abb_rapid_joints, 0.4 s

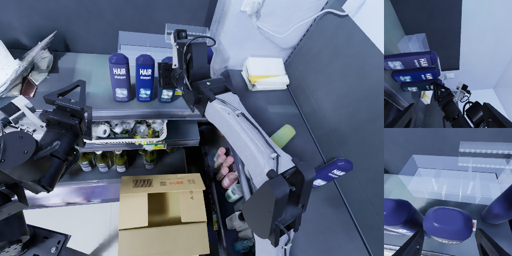R joints 40 127 122 -25 10 6, 505 80 247, 75 42 -51, 48 -88 -1, 67. L joints -46 38 26 16 -48 -84, 270 224 303, 100 6 4, -4 -8 100, 86. Camera -1 2 698, 58 -4 -82, 21 -96 20
T_ROB_R: MoveAbsJ [40.2,127.0,122.2,-25.3,10.1,5.5], vmax, fine, tool0;
T_ROB_R: g_MoveTo 66.7;
T_ROB_L: MoveAbsJ [-45.5,38.1,25.6,16.2,-48.4,-83.6], vmax, fine, tool0;
T_ROB_L: g_MoveTo 85.6;

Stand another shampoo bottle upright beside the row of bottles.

T_ROB_R: MoveAbsJ [40.7,119.8,112.9,-23.2,11.3,5.4], vmax, fine, tool0;
T_ROB_R: g_MoveTo 65.7;
T_ROB_L: g_MoveTo 85.9;
